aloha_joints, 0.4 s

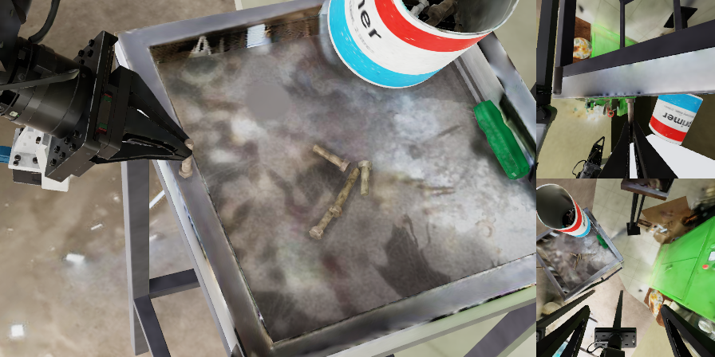R joints -12 76 98 -83 -6 -12, 276 -270 302, 48 0 -88, 2 -100 1, 95. L joints 5 104 57 -32 58 -105, 339 115 76, 18 -84 -52, 97 22 -2, 7. Camera -7 16 692, 49 3 -87, 27 -96 12
[0.091, 1.809, 0.998, -0.558, 1.018, -1.841, 0.07, -0.210, 1.332, 1.702, -1.454, -0.099, -0.208, 1.00]

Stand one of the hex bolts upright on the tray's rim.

[0.091, 1.812, 0.991, -0.541, 1.019, -1.840, 0.00, -0.210, 1.332, 1.702, -1.454, -0.099, -0.208, 1.00]
